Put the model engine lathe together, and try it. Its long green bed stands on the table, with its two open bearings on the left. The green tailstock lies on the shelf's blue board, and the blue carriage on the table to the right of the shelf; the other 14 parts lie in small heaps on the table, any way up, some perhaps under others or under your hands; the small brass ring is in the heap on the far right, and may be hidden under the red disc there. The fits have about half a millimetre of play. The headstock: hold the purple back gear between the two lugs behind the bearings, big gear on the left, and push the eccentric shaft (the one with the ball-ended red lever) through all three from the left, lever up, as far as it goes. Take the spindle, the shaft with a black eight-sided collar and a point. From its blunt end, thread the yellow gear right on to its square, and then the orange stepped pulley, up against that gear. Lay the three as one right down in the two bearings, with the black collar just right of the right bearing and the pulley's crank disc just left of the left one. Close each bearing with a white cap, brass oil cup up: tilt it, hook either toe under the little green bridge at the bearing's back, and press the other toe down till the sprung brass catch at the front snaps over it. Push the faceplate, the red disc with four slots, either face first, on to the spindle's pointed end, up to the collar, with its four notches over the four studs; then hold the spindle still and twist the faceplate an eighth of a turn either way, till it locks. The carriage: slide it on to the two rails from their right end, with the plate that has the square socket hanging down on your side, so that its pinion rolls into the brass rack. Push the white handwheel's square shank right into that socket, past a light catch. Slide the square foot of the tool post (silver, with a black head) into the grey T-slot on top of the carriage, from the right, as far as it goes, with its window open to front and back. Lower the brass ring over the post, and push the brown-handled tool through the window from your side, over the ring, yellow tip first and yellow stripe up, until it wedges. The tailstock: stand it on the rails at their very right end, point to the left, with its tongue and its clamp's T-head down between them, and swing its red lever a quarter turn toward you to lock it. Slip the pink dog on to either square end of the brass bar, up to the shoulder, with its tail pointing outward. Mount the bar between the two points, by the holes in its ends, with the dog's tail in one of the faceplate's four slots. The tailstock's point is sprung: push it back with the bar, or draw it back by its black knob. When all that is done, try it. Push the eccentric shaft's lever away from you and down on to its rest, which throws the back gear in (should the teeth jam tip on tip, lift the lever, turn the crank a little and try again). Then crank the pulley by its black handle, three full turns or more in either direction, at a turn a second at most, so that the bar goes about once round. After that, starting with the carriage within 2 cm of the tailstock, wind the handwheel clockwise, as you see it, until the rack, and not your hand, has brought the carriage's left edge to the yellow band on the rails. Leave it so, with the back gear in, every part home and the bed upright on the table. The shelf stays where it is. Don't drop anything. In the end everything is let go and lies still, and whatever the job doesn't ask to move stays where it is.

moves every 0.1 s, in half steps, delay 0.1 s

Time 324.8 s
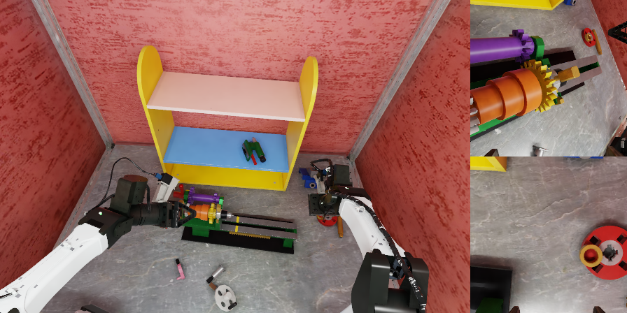C549 R579690359504592538600497497049 L471668341576555533565434461071

R536530473469510492500
R528530482474508495500
R520530487478506498500
R516530489479506499500
